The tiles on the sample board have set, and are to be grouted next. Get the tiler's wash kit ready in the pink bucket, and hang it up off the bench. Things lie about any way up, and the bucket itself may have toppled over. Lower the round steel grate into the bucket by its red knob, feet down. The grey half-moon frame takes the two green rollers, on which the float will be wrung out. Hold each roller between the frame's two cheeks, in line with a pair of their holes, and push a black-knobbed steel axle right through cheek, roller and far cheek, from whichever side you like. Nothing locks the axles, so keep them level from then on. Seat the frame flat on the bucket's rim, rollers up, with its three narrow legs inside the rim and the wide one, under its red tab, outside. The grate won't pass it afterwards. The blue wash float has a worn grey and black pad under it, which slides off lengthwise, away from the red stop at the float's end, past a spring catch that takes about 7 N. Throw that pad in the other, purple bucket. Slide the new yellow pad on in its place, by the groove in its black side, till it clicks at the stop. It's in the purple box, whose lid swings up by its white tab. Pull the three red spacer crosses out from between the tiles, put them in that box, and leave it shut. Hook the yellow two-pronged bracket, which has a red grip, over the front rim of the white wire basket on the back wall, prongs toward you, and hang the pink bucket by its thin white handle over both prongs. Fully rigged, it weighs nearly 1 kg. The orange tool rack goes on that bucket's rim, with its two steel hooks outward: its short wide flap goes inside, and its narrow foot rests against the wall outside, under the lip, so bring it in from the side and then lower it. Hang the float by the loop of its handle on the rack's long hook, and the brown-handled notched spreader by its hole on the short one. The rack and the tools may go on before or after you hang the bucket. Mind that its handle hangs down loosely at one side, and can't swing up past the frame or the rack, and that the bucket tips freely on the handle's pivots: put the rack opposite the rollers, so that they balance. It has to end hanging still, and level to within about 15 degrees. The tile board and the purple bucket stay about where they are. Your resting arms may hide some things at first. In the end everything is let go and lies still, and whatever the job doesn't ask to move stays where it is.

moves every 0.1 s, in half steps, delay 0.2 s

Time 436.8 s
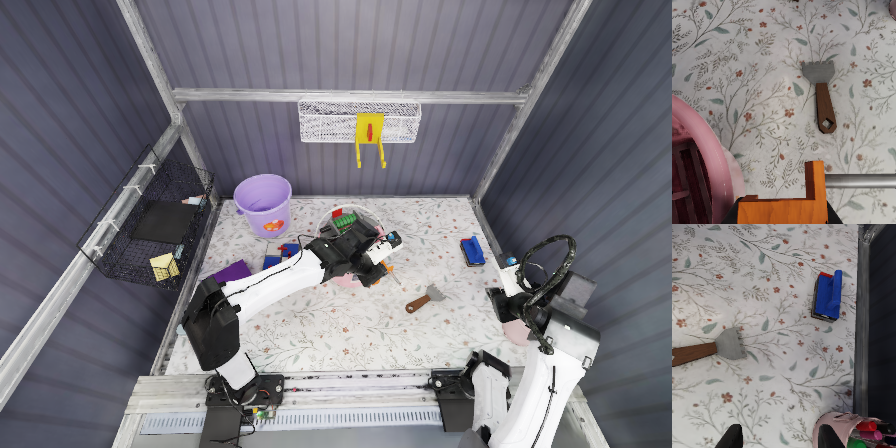C550 R602660333502569572595475521041 L534669353562572532545501411036

L506508499
L504508498
L503508500
L504508498
L504508498
L504508498
L503508500
L503508500
L503508500
L503508500
L503508500
L503508500
L503510500
L502510501
L502508501
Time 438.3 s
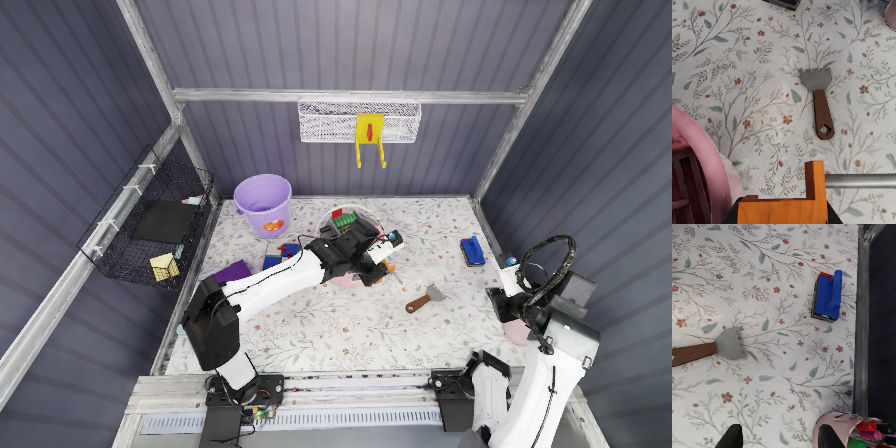C550 R602660333502569572595475521041 L535668353563570532544501410036

L502508501
L500508500
L500506500
L500506500
L502506501
L500506503
L499506504
L498506506
L495508509498502503490
L490508515
L487508523498504503490
L485504526498504503490
